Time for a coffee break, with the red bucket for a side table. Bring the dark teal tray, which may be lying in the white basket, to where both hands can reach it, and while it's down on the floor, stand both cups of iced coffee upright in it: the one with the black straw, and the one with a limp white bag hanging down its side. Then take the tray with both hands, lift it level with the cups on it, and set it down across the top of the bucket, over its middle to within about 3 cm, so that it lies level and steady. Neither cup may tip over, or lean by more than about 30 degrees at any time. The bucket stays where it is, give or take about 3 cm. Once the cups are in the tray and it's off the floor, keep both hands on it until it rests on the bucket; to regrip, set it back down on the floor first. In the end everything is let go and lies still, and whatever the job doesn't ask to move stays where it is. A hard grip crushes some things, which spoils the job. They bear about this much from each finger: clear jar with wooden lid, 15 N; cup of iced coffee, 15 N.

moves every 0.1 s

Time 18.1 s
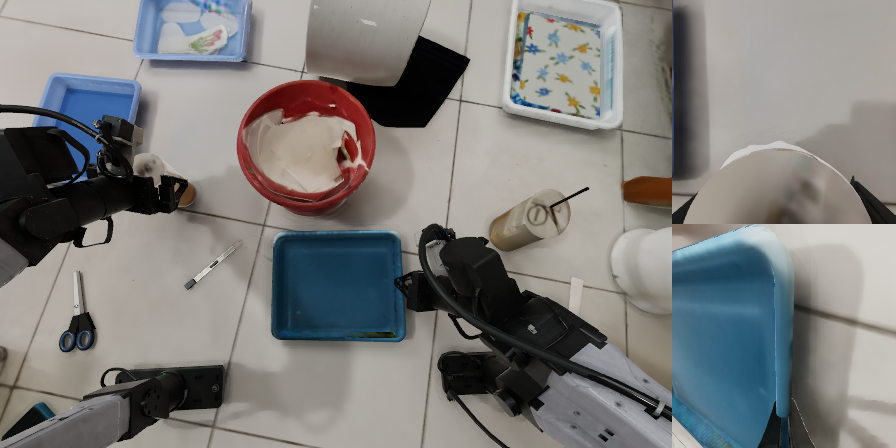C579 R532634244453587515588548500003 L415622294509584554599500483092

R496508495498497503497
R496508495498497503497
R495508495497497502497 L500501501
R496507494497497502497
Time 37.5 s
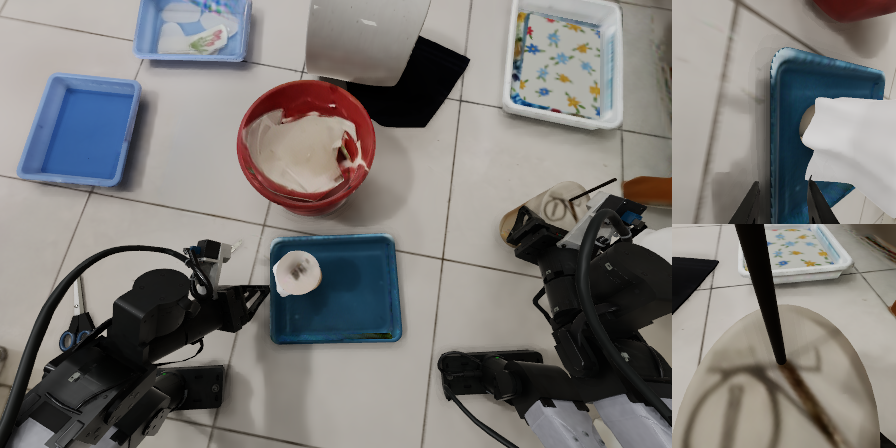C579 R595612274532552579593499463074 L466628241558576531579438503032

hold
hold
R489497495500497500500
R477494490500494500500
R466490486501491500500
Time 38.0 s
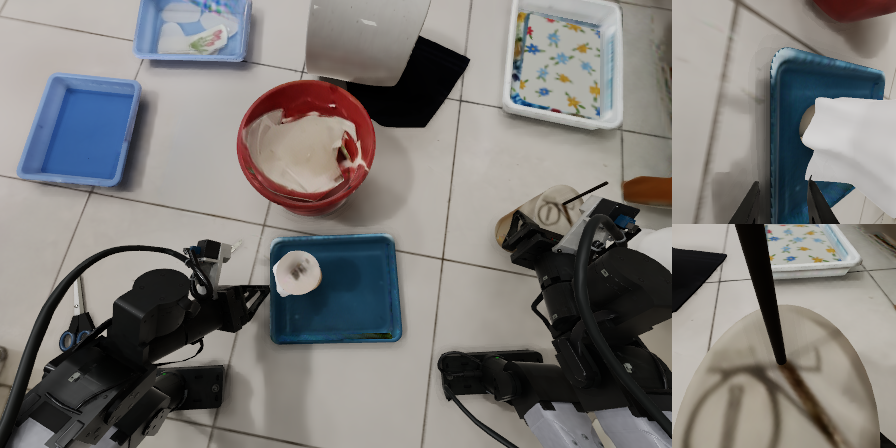C579 R591612271527553580595498469074 L466628241558576531579438503032

R463488486502491501500
R467488486502493501500
R468488486502494501500
R468488485503494501500
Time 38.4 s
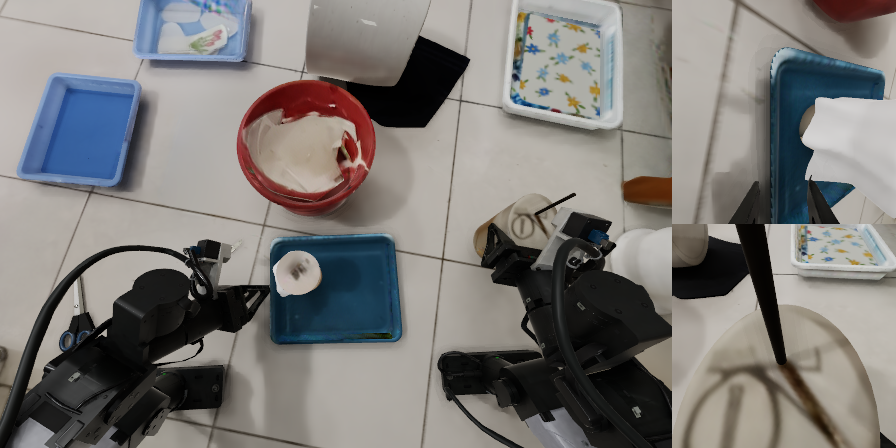C579 R577609266514554583599498484074 L466628241558576531579438503032

R468489485503495501500
R469490485503495501500
R470491485502496500500
R472492485502497500500
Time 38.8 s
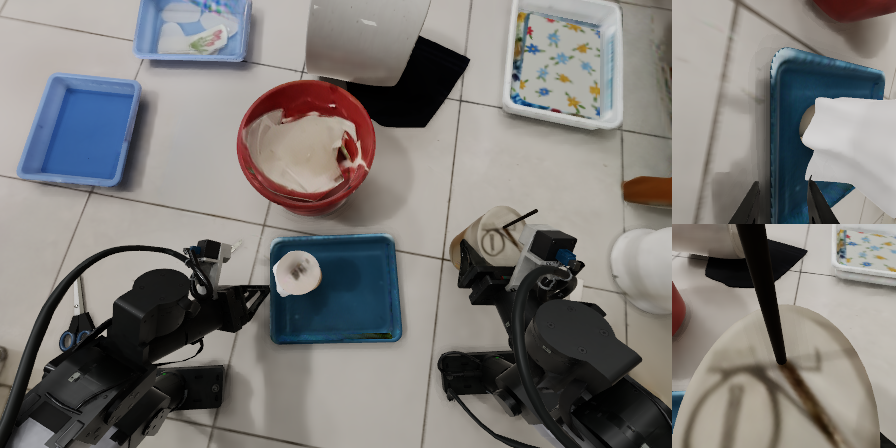C579 R562606261501553585600498500074 L466628241558576531579438503032

R472493485503498501500
R471494486503498501500
R472497486502498501500
R472499486502498500500
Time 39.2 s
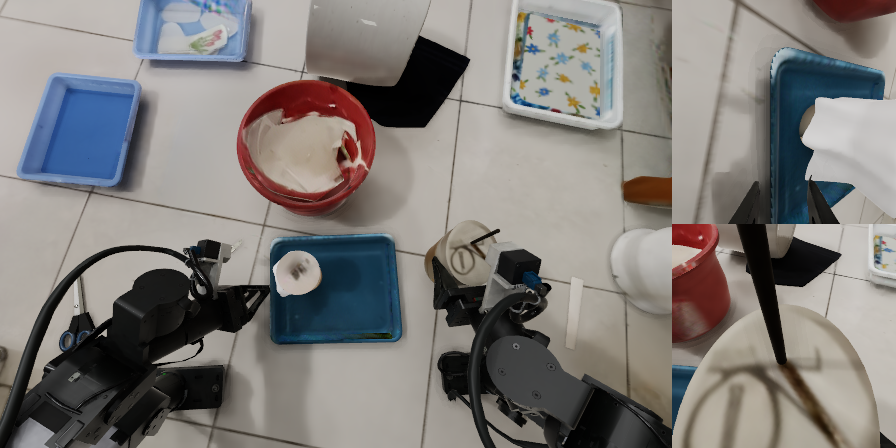C579 R549604255489553584599499513074 L466628241558576531579438503032

R471500486503497500500
R471501487503497500500
R471503487503497500500
R469504487504496501500
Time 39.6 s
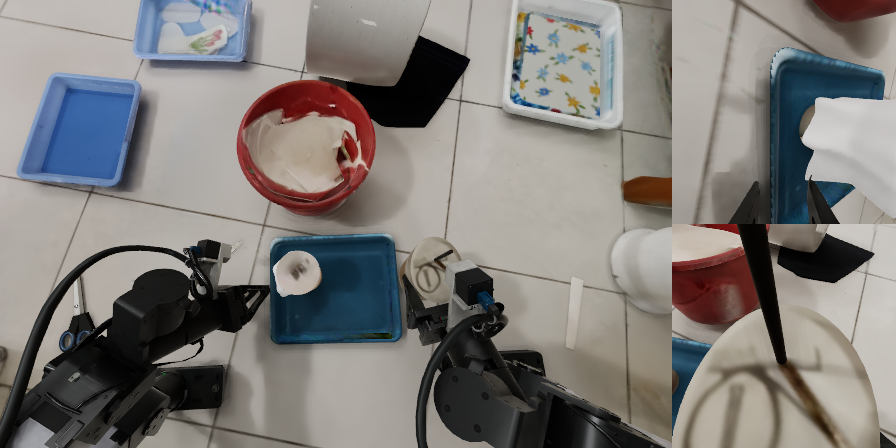C579 R536606249481554582597498524074 L466628241558576531579438503032

R468504487504496502500
R468505487504495501500
R468506487504495500500
R468507487504494500500
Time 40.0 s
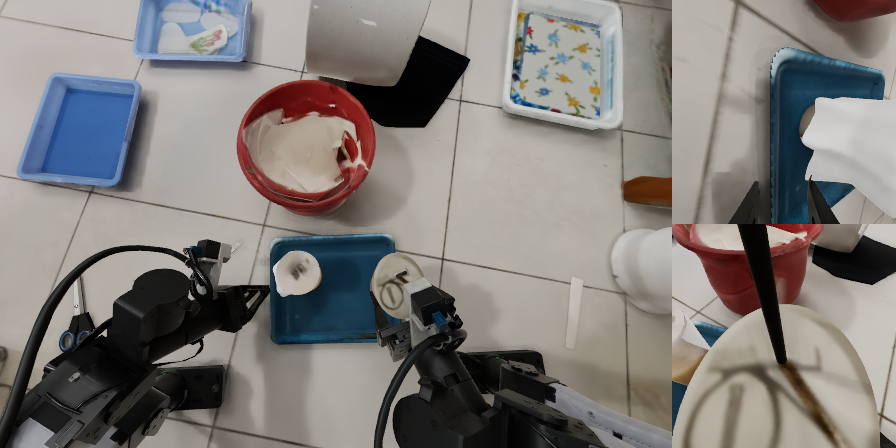C579 R523608243470553579594500535074 L466628241558576531579438503032

R472512488503494499500
R477515490503495499500
R482517491503496498500
R487517492503496496500
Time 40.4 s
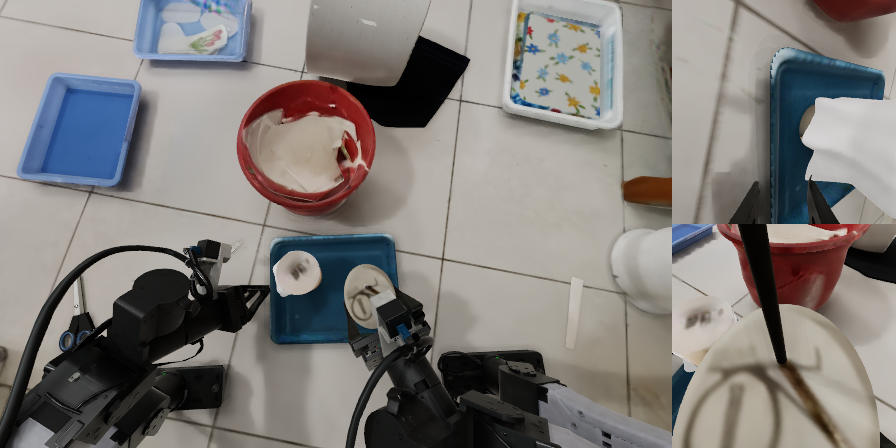C579 R513611240462551577591503542074 L466628241558576531579438503032

R496515495503498495500
R502517497503499495500
R505518498503500496500
R508522498503500495500
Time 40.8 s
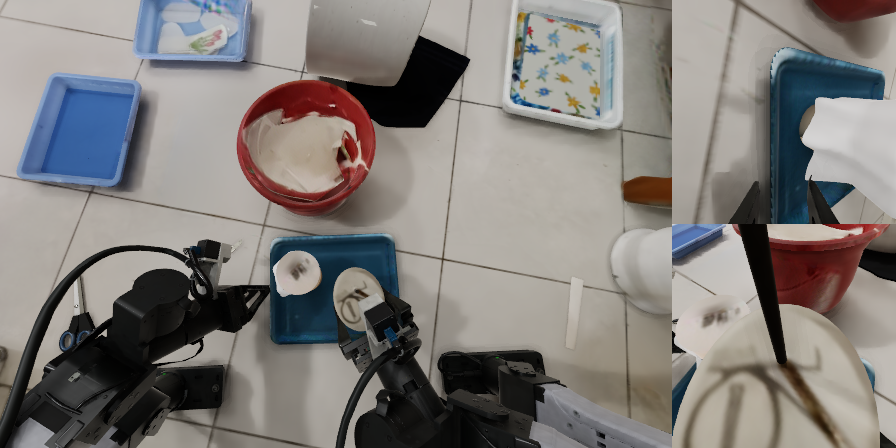C579 R509612239459550577590505544074 L466628241558576531579438503032

R512526499502501493500
R513526499502501492500
R512525499502501493500
R513524499502501493500
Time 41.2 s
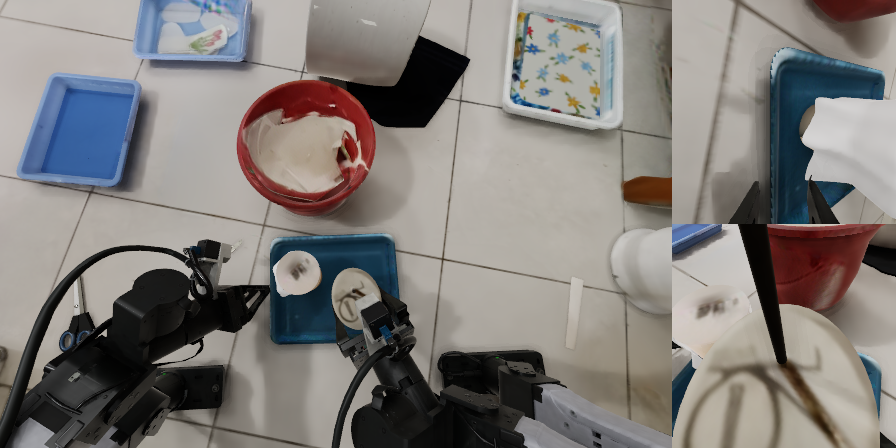C579 R509616239460550576590504544074 L466628241558576531579438503032

R514523499502501493500
R514520499502501493500
R513517499503501494500
R513516499503501494500
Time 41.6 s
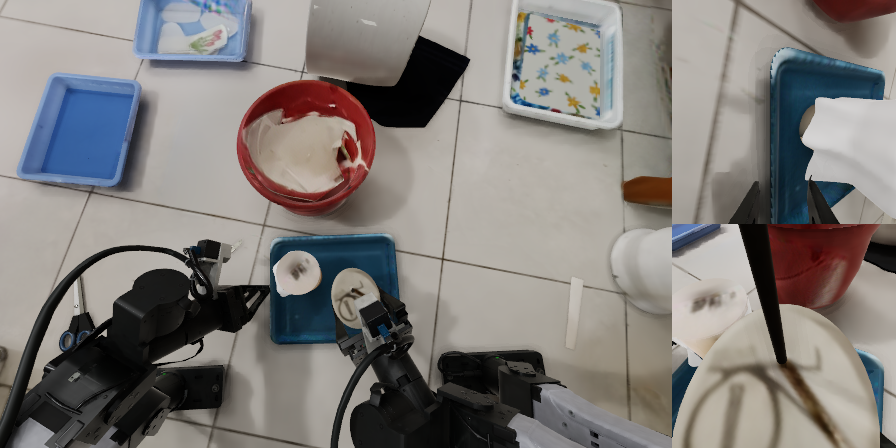C579 R509617239460550576590504544074 L466628241558576531579438503032

R514516499502501494500
R515516499502501493500
R512511500502501495500
R507505501502501497500
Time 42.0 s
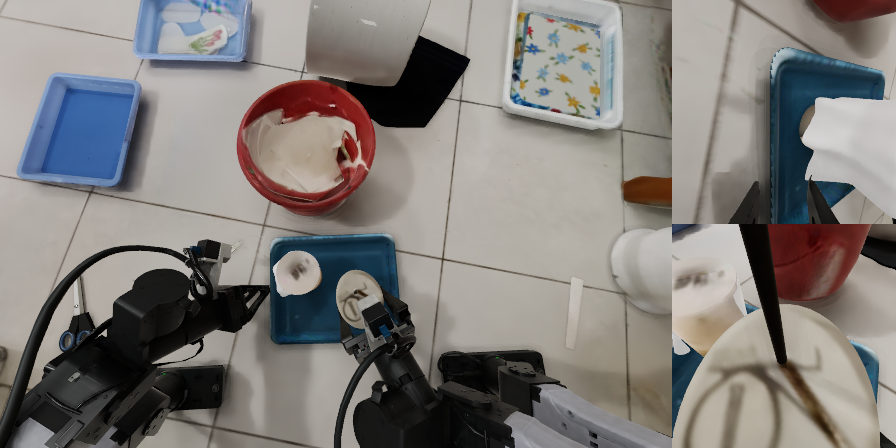C579 R511621238462552577589500545074 L466628241558576531579438503032

R504502501
R502500501
hold
hold
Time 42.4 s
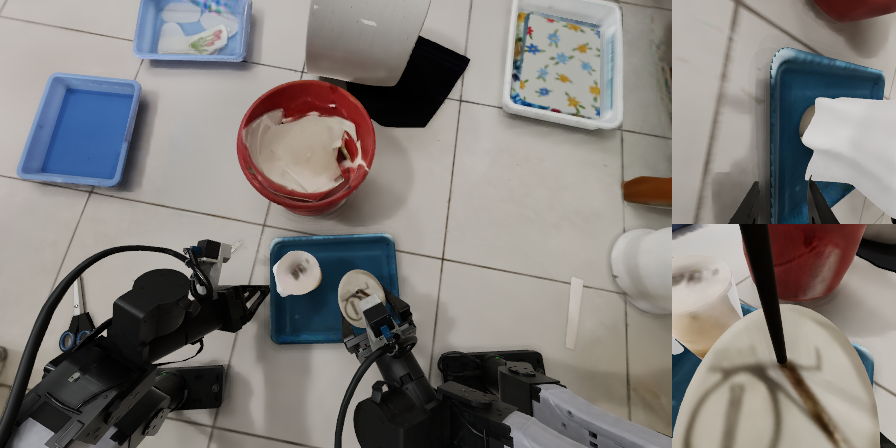C579 R512621239463551578590499544074 L466628241558576531579438503032

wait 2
R500501500
R500502500
R500502500
hold
R500502500500500500518
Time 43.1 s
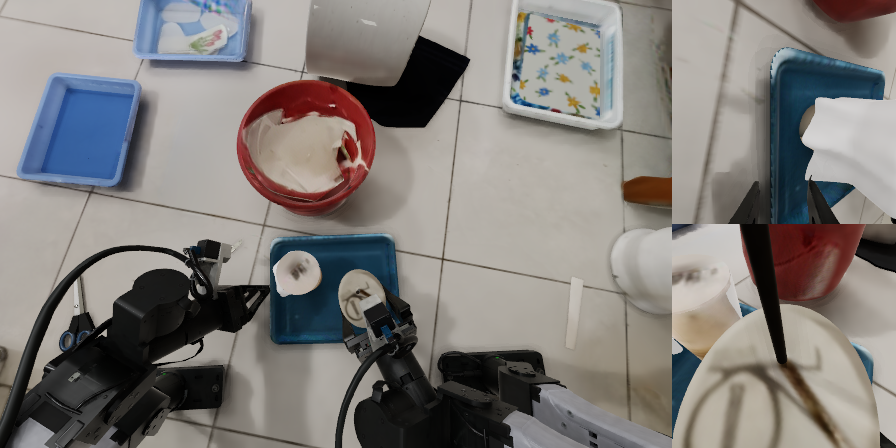C579 R512621239463551578590499544078 L466628241558576531579438503032

R500502500500500500518
R500503499500500499509
R500504498
R500504498
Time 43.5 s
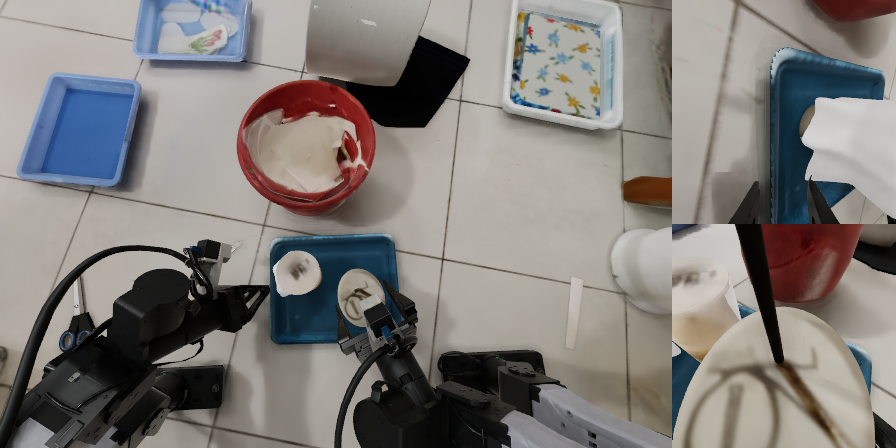C579 R512621239464550579590498543091 L466628241558576531579438503032

R500502499
R503501492
R506500485
R511494478
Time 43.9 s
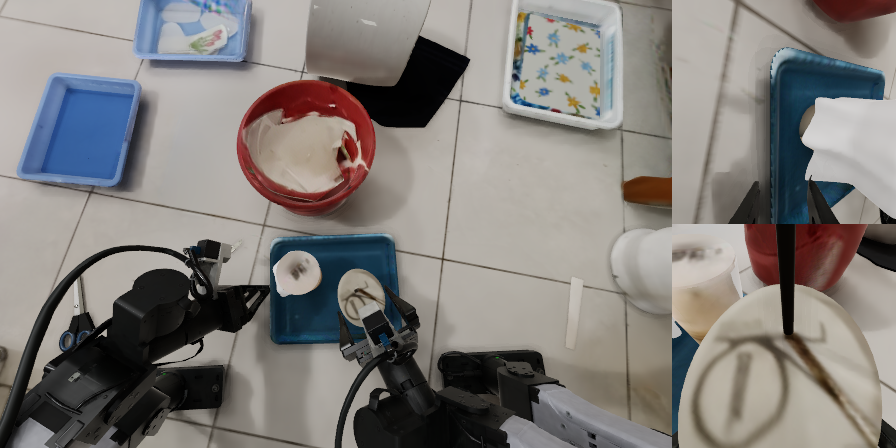C579 R514623235464553577588492546091 L466628241558576531579438503032

R512485476499502505500
R509473476499504510500
R504464477499505513500
R504460478497506516495
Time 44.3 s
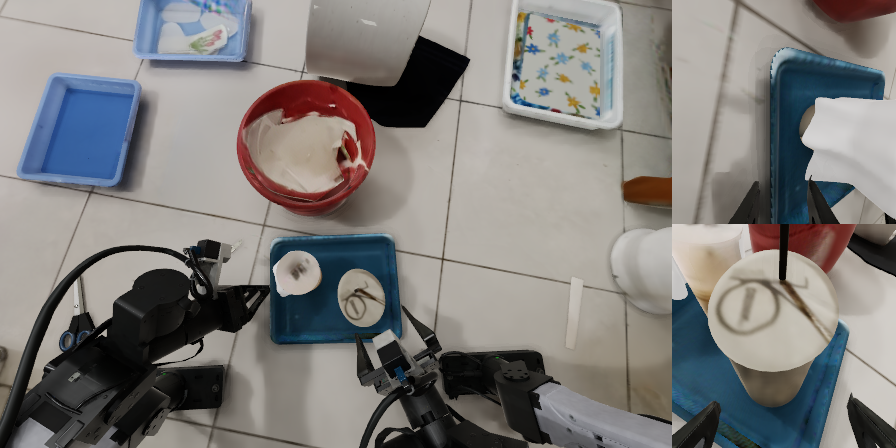C579 R521620226467554577586485548090 L466628241558576531579438503032

R508463479494507518495
R514474487487509520495
R517485494481511522495
R521494498477510521495
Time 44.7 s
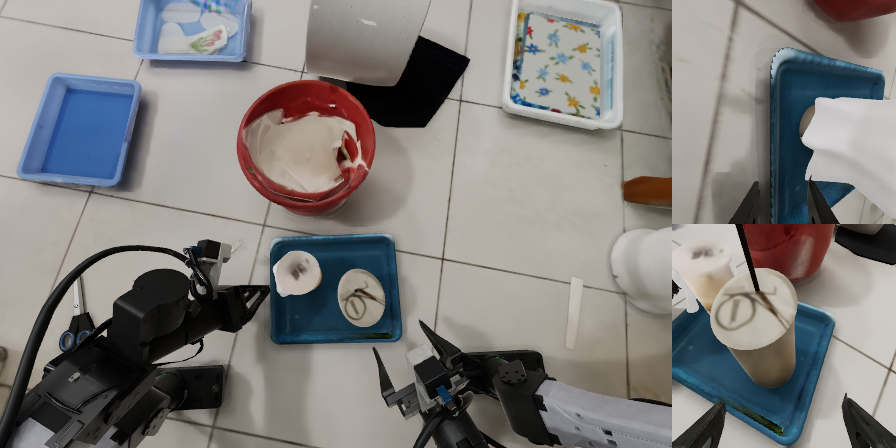C579 R527612223463556574590502544082 L466628241558576531579438503032

R527504499475508516495
R530513504474507511495
R530516507474507509495
R523516508477503506495
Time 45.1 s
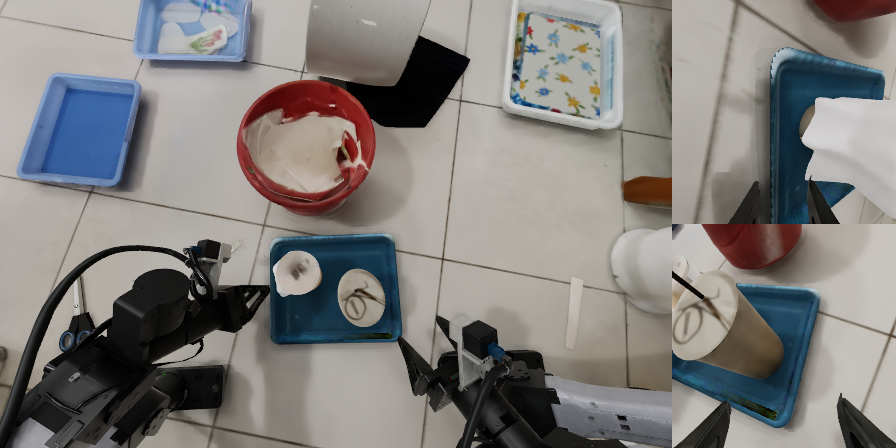C579 R537614226460566564592528529075 L466628241558576531579438503032

R516517508480499503495
R506516508482496501495
R498515506482492502495
R491514507481490504495
